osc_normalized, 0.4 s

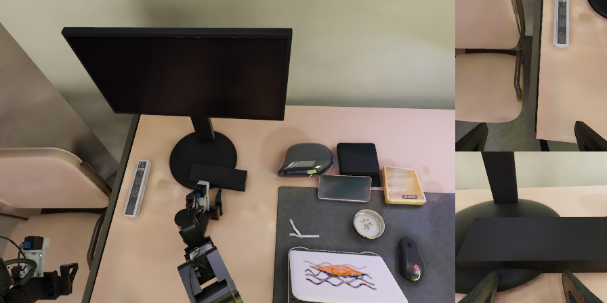R 544 -28 21, 96 -14 -23, -14 -99 1, 67. L 256 311 182, 60 4 -80, 6 -100 0, 90. Camera 142 -205 985, 49 11 -86, 7 -99 -9

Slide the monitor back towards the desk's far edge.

[0.091, -0.076, 0.094, 0.042, -0.054, -0.031, -0.47, 0.000, 0.000, 0.000, 0.000, 0.000, 0.000, -0.95]
